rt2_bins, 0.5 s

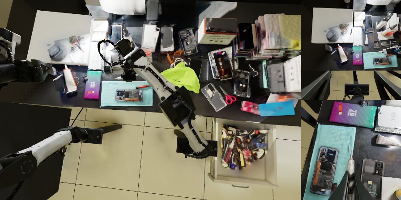R 333 111 70, -15 50 -85, 97 23 -4, 13. L 272 357 324, 49 1 -87, 1 -100 0, 94. Camera 134 -83 759, 13 6 -99, 9 -99 -4

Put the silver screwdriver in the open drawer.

0 128 128 128 128 127 128 255 128 128 128 128 128 128 0
